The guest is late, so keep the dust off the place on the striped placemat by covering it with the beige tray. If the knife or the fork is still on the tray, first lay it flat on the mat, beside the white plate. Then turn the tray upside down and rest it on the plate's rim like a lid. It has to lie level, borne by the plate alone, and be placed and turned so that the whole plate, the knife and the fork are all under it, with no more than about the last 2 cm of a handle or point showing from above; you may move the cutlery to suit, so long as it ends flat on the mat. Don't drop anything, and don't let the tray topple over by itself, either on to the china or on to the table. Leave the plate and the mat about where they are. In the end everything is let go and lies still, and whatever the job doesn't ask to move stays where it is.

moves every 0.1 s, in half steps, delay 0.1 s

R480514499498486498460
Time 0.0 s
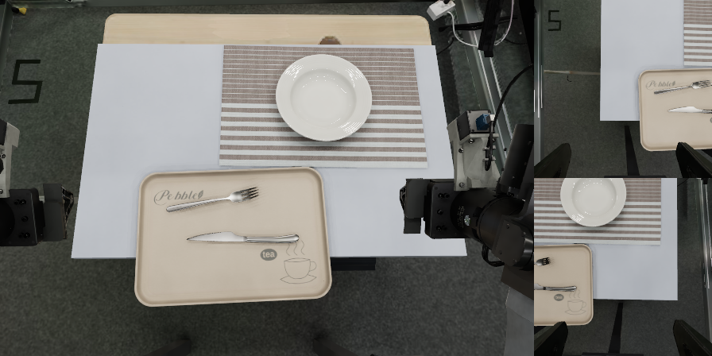C573 R560638287496590544600504501092 L426640286500589546600499502092

R460530497498472496460
R433550495496452494465
R415554492497438492483
R403554489499428492492
R399556487499422492500
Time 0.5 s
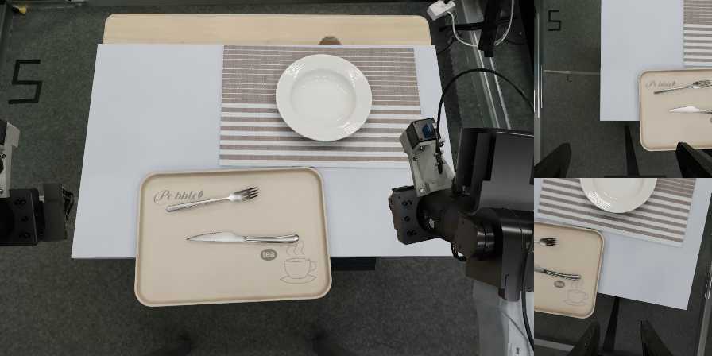C573 R550648287489593536597502523037 L426640286500589546600499502092

R399560485499420492500
R399560485499420492500
R399562487497420492500
R399566489495420492500
R399574489493420492500
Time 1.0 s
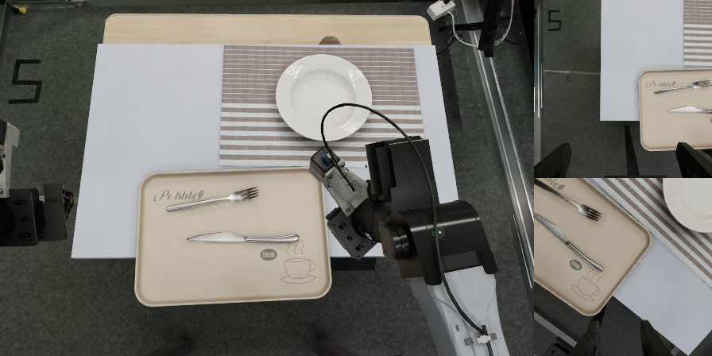C573 R531662285479594525574498568037 L426640286500589546600499502092

R399576487491420493500
R401574487494422494500
R403576487494424494500
R413582484494430494500
R421590486494434496500
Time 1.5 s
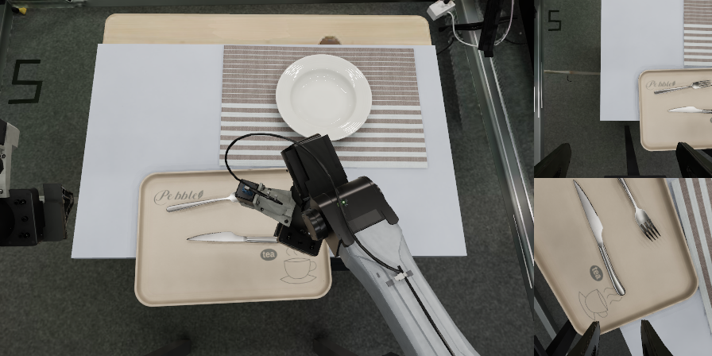C573 R512677284477597509533499594037 L426640286500589546600499502092

R437604485494444496500
R449614484494454498500
R469580482494468498500
R485538483494480500500
R489506491498488504500
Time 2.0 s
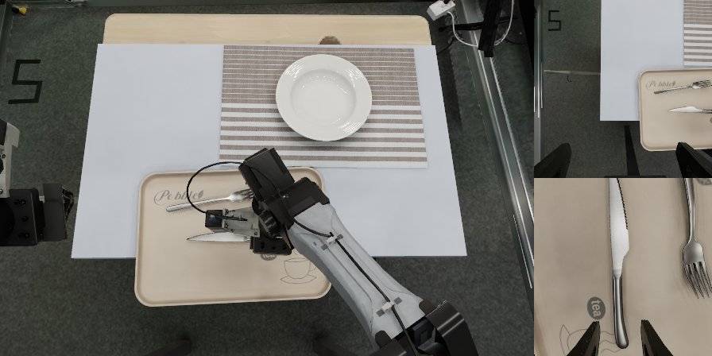C573 R503697283480598499505503600037 L426640286500589546600499502092

R488500495500492506500
R488500495500494504500
R490500495498494504500
R491500493498494504500
R489500493498494504500
R489500493498494504500
R490500495498494504500
R490500495498494504500
R490500495498496504500
R490500495498496504500
R491500493498496504500
R489500493498496504500
R489500493498496504500
R492500495498496504500
R491500493498496504500
R489500493498496504500
R490500495498496504500
R489500493498496504500
R489500493498496504500
R492500495498496504500
R492500495498496504500
R489500493498496504500
R489506493
R489510493
R491516491
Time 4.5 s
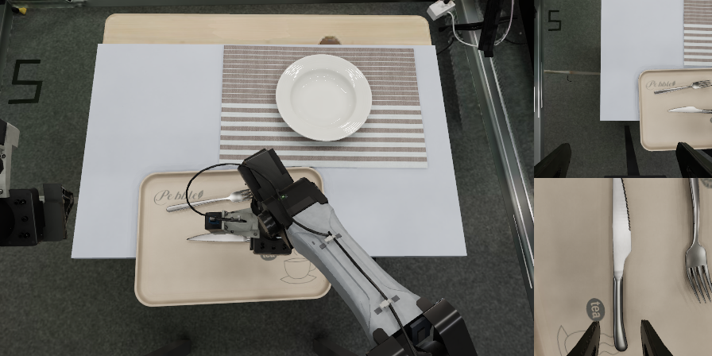C573 R503698283479598499503502600036 L426640286500589546600499502092

R491520491
R491522491
R491522491
R491522489496498502500
R491522489
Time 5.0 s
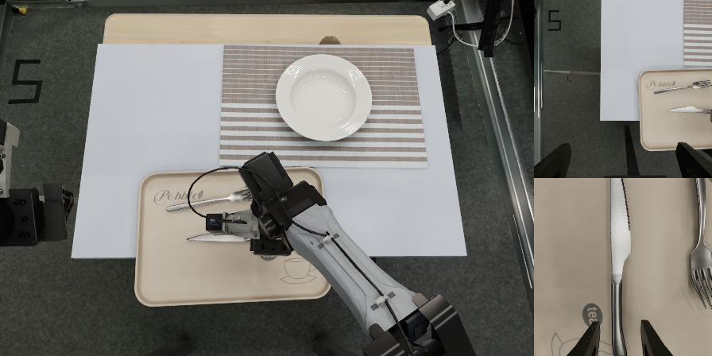C573 R503700283479598499503501600036 L426640286500589546600499502092

R491522489
R493524488
R493524488
R493522488
R491522489
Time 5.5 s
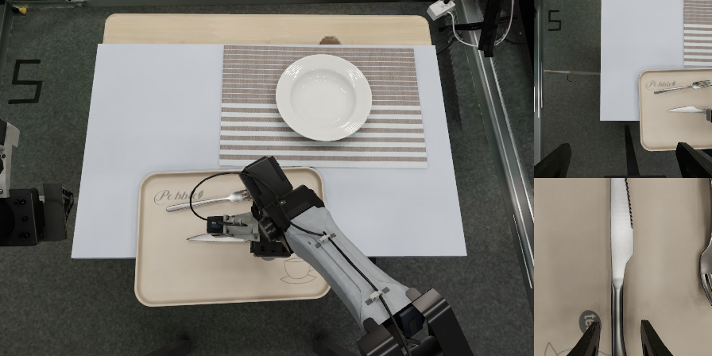C573 R503704283479598500503501600036 L426640286500589546600499502092

R491522491
R491524491
R493524490
R493524488
R493522488
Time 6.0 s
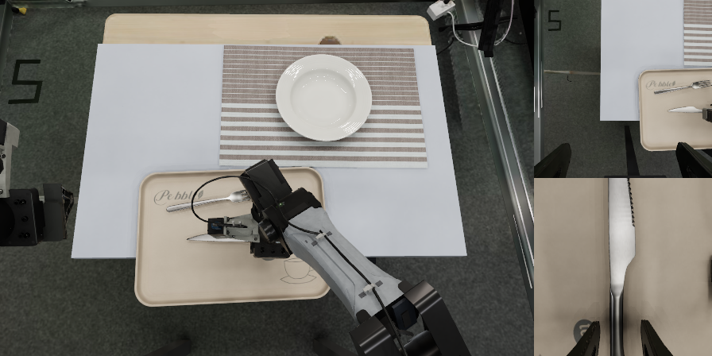C573 R503707283479598500503501600036 L426640286500589546600499502092

R493522488
R491522491
R500500500500500500500
R500500500
R500498500
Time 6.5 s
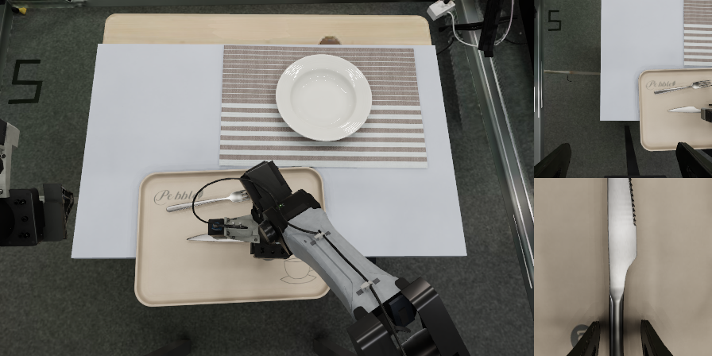C573 R502709283478598500503501600036 L426640286500589546600499502092

R500496500
R500494500
R500494500
R498494502500500500464
R498494502502500500464
R498496502502500500489
R498496502502500500489
R498496502500500500489
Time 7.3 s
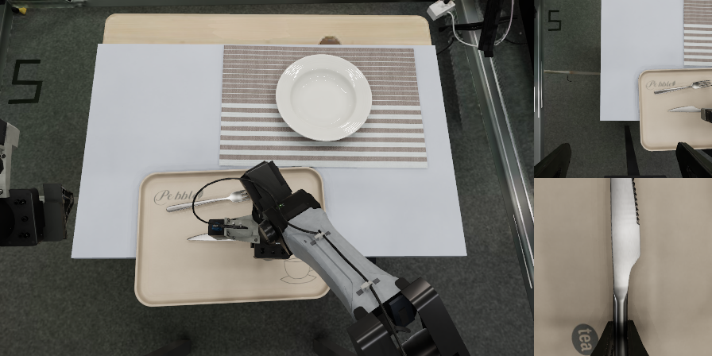C573 R503709283479598499503501600012 L426640286500589546600499502092

R500472504
R502450506
R507414518
R507384536511500507490
R517366561517506511490
R529364570519510511490
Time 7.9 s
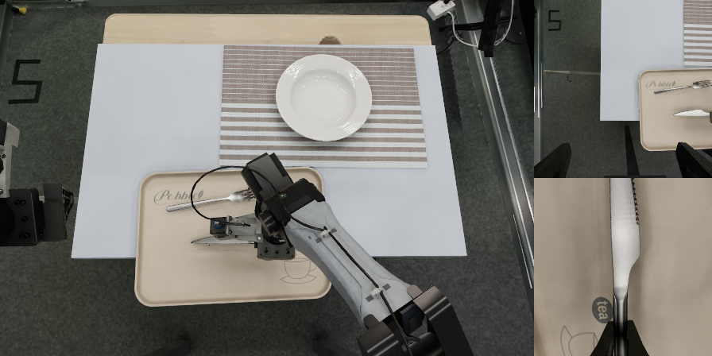C573 R506700282483598493504508600012 L426640286500589546600499502092

R546386577515520509490
R558404578515528507490
R568428583513540507490
R572448583510550505490
R576466583506562504490
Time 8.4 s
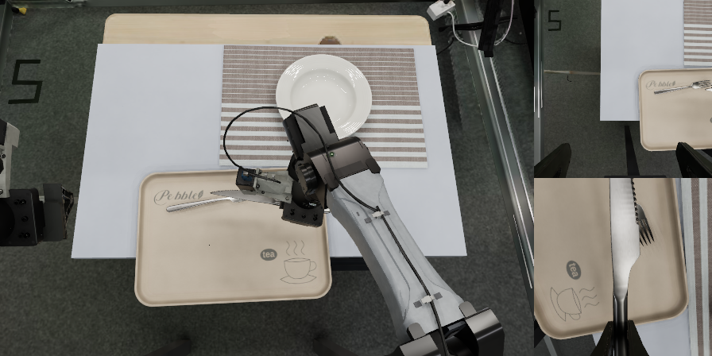C573 R517683296480598503523502597012 L426640286500589546600499502092

R578480582502570502490
R582488582500574502490
R584488582500576502490
R584486582502578502490
R584484584504580502490
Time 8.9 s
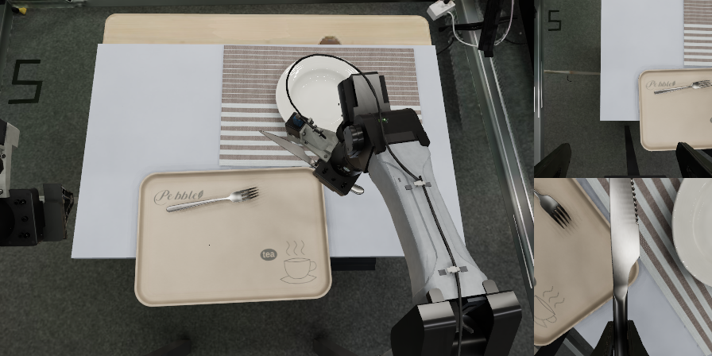C573 R533681310482598511563502578012 L426640286500589546600499502092

R585484586504580502490
R587484586504582502490
R589488586504580500490
R590490582502580500490
R590498580502576500490
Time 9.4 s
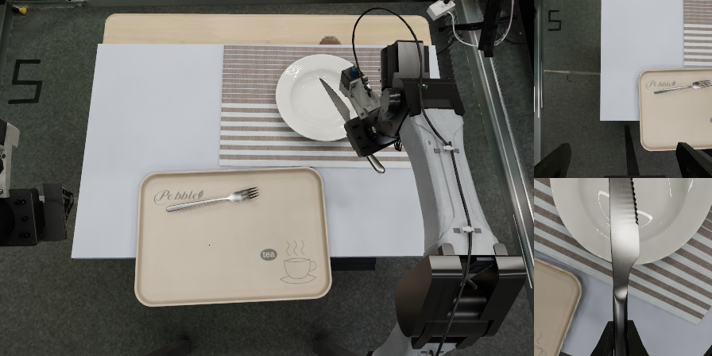C573 R549681327490598519592502538012 L426640286500589546600499502092

R590506578502572500490
R583530570504562500490
R577548564504550500490
R564576555504536498490
R556592552504526498490
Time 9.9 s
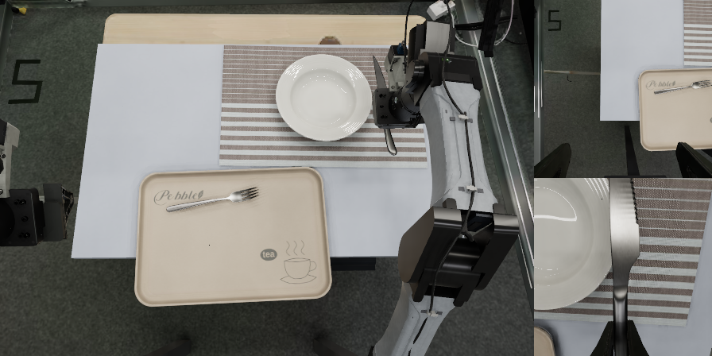C573 R563689340497598520600503500012 L426640286500589546600499502092

R538562531504516498490
R523532510500510498490
R514506501500506498490
R510500505
R510498505
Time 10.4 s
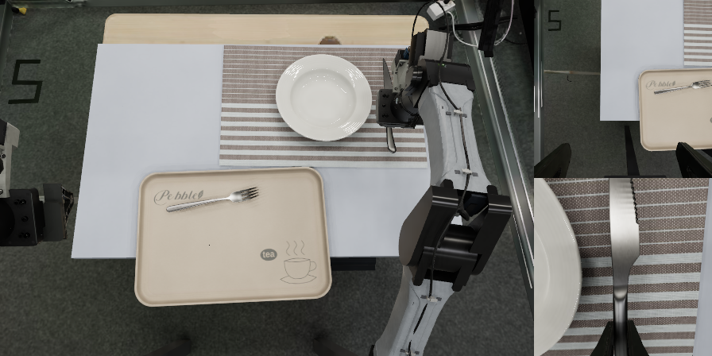C573 R567699345499598521600503493012 L426640286500589546600499502092

R510498505
R510498505
R510498505
R510498505
R512498505
R510498505
R508498505
R508498505
R508498505
R506498506
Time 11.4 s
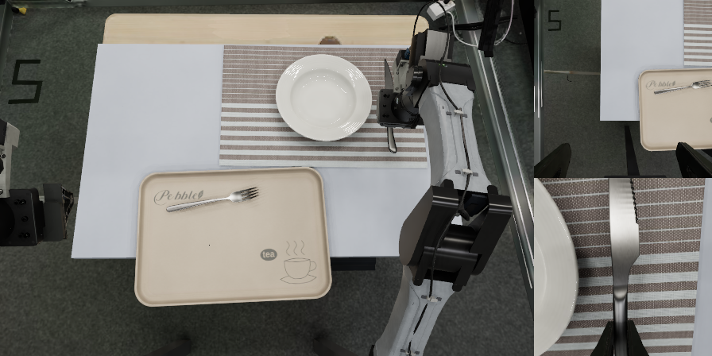C573 R568699345500598520600502492012 L426640286500589546600499502092

R504496506
R500494506
R500494506
R500496504
R498496504
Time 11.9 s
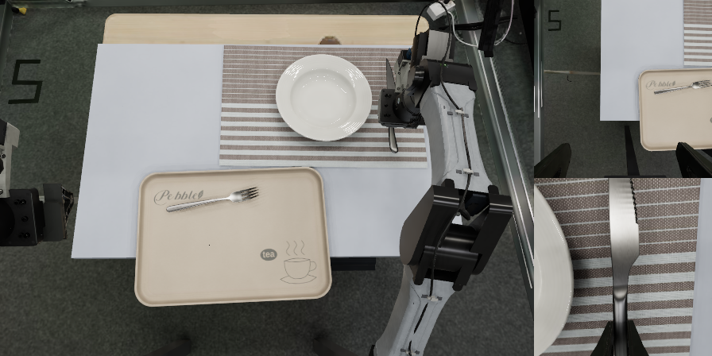C573 R569699345500598521600502491012 L426640286500589546600499502092

R500498504
R500498504
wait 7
R500504500
R500508500
R500514498
R500520496
R499526492
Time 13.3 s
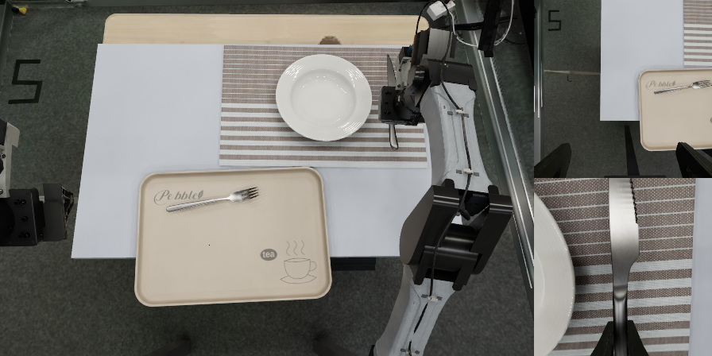C573 R569699347500597524600502491012 L426640286500589546600499502092

R499530488
R499532484494500502490
R499534482492500503490
R498536478490500503490
R497534482492500503490
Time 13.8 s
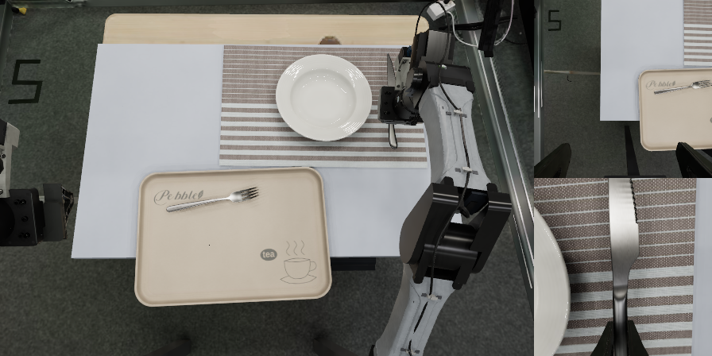C573 R570701348501597525600502491012 L426640286500589546600499502092

R497536480492500503490
R494540478490498503490
R494542478490498503490
R495540480492500503490
R494540478490500503490
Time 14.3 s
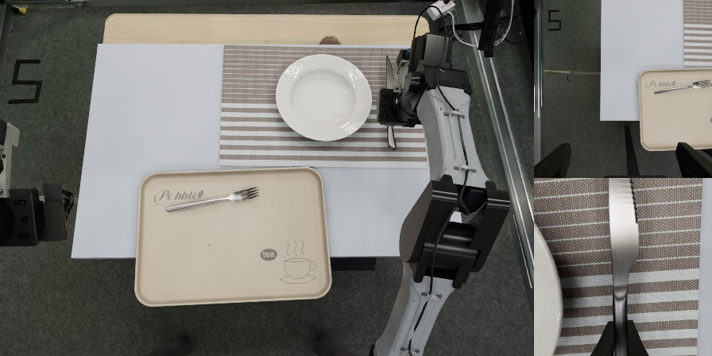C573 R570704349501597525600502491012 L426640286500589546600499502092

R494540478490500503490
R494540478492500503490
R494540478492498503490
R494540476490498503490
R494536478490500503490
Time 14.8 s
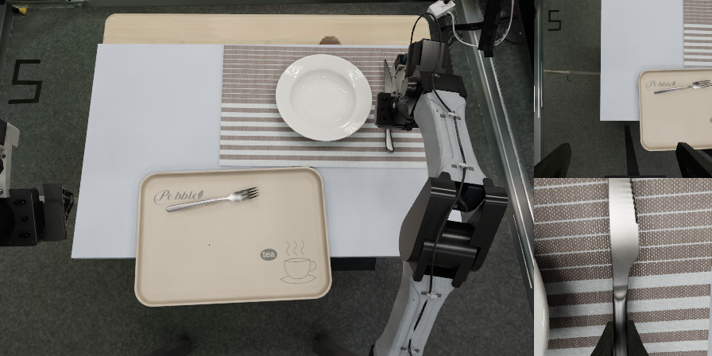C573 R570708348501597525600502491012 L426640286500589546600499502092

R494538478490500503490
R494540478490500503490
R494544478492498503490
R500500500500500500490
R500500500
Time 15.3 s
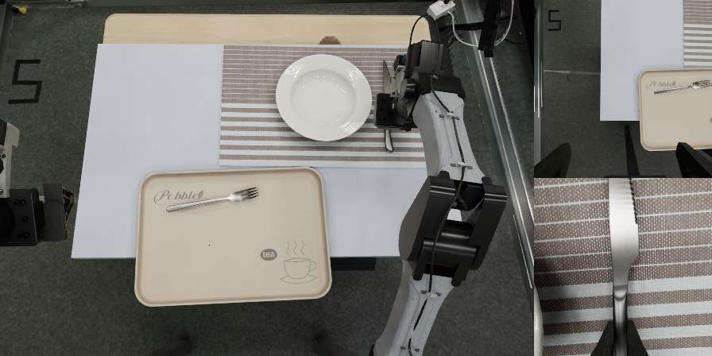C573 R570709349501597526600502491012 L426640286500589546600499502092

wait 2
R499504492
R499504492
R500502494
R500502494
R500502494498500500515 L517516507500514500460
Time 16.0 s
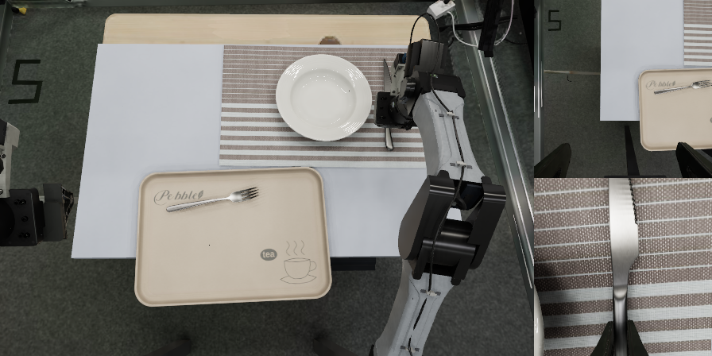C573 R570709350501596527600502491012 L426640286500589546600499502092

R500502494500500500515 L533534512500530500460
R499480492498500500512 L560556520498550500465
R499458490 L580566520500566500483
R499422486 L592572523502576500492
R499394488 L594574521500580500500
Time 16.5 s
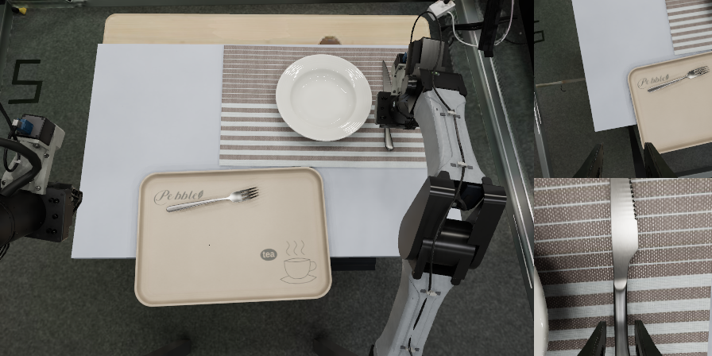C573 R570706349501597524600502491026 L434650290510590543598500479037

R504376476510500503500 L596576521500584500500
R510360467516498505500 L596582525500584498500
R524356448527498512500 L596588523498584498500
R531370432532494520500 L596586521498586498500
R546402418536488531500 L594586519498584498500
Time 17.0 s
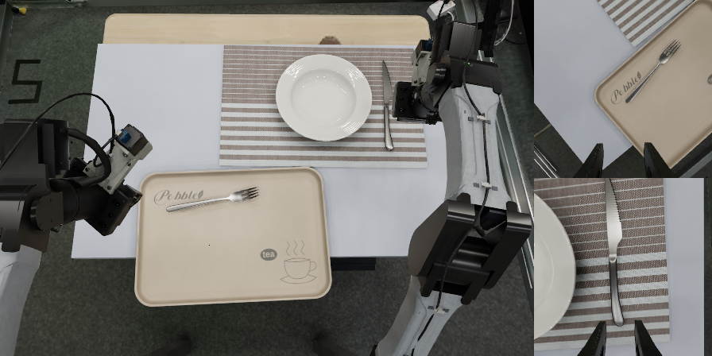C573 R574687343499595530599504489026 L451666297528590532575501434037

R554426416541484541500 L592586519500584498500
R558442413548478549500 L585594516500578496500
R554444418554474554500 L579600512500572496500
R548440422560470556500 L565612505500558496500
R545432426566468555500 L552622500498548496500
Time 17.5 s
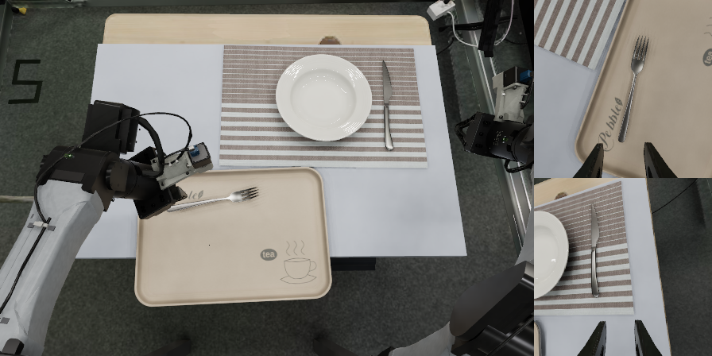C573 R596676327478581555595531491026 L466685303538591515536501407037

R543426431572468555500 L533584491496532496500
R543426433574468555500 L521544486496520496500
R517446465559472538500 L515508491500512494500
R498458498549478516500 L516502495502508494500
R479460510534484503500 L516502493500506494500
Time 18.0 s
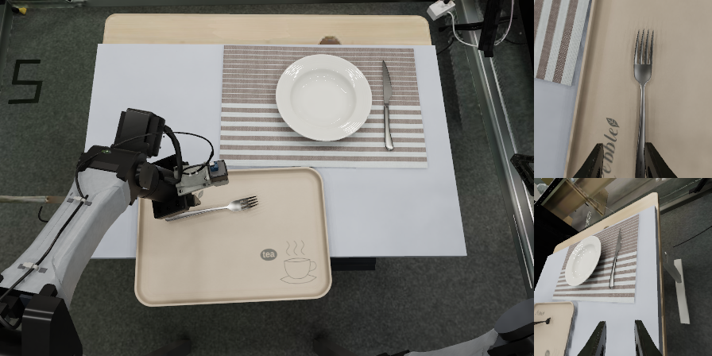C573 R612669311453549573580559511026 L470698303539592508521500402037

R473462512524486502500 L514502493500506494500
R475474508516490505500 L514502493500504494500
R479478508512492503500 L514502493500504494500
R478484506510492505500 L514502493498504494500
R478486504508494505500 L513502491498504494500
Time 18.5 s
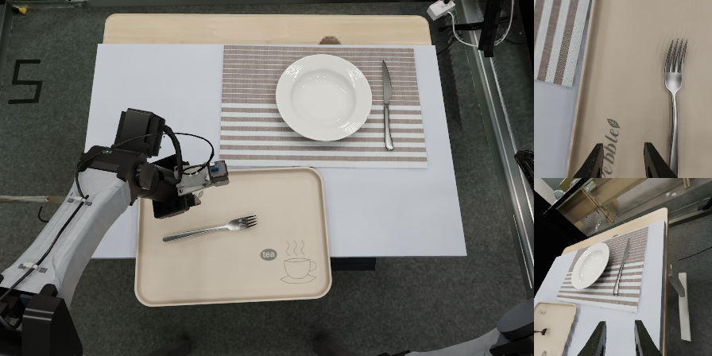C573 R612666312451543576580557520026 L470698303540591508520500402037

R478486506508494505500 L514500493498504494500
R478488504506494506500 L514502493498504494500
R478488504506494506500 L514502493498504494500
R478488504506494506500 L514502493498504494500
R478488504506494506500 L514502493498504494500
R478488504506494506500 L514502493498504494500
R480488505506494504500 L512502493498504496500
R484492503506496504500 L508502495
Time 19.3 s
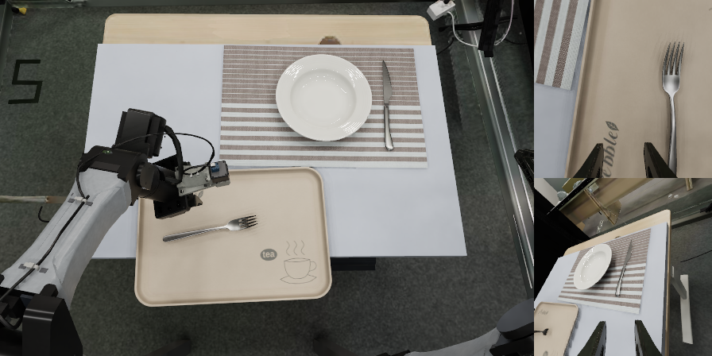C573 R611665312449541576579558522026 L471698303541591508520500402037

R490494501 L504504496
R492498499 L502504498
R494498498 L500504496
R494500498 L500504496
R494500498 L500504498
